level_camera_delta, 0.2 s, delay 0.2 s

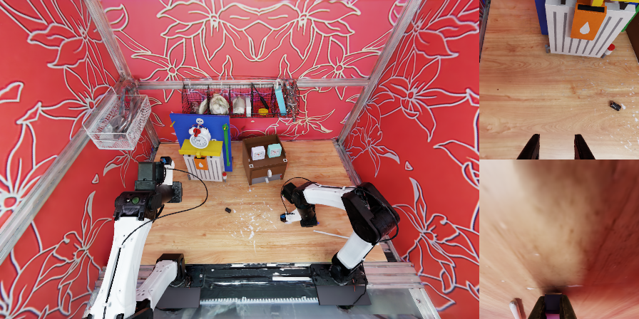R 311 846 366, 40 91 -1, 6 -1 100, 13. L -242 593 381, 0 76 65, 100 -1 1, 29. Camera 862, -1 75 66, 100 1 0

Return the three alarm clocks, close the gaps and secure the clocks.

R498472497500505501487 L500500500500500500501
